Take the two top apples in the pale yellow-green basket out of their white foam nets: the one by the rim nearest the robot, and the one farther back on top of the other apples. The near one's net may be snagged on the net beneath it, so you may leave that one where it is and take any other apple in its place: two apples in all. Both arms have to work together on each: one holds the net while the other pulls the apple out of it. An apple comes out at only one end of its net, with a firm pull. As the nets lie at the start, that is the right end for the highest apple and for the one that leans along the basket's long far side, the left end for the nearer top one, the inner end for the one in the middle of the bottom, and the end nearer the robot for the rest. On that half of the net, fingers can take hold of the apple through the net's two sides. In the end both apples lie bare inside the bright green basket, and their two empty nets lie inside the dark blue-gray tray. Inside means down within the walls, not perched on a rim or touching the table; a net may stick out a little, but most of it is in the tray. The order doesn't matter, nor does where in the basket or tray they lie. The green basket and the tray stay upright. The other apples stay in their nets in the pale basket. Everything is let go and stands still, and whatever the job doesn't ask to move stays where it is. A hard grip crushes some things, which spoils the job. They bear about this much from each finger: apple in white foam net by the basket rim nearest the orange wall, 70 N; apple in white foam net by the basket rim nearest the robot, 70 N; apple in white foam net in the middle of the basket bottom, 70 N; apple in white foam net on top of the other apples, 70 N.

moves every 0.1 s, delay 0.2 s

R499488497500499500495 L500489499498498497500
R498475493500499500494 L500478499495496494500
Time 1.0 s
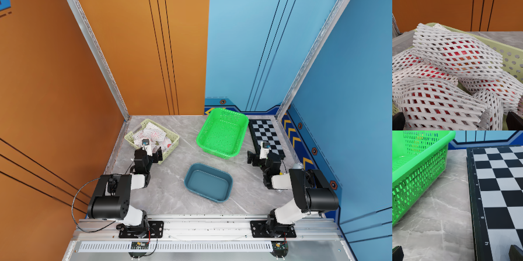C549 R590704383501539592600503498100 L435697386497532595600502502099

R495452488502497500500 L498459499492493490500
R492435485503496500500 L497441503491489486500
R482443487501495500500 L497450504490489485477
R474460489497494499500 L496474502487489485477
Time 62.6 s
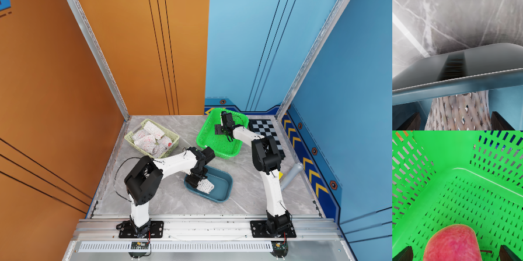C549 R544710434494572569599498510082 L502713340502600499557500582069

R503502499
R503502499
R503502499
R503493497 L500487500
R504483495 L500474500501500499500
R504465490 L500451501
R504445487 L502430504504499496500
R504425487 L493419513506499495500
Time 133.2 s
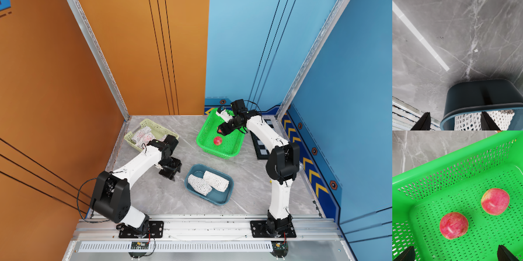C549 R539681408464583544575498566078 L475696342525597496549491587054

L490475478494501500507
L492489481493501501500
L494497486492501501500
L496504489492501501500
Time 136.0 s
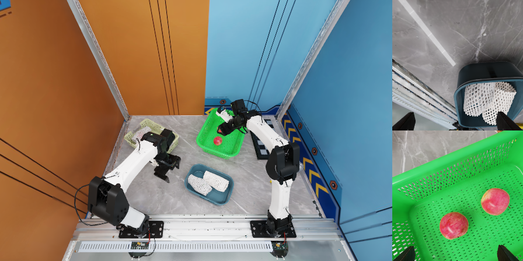C549 R539681408464583544575498566078 L473685337524597489550497586080

done
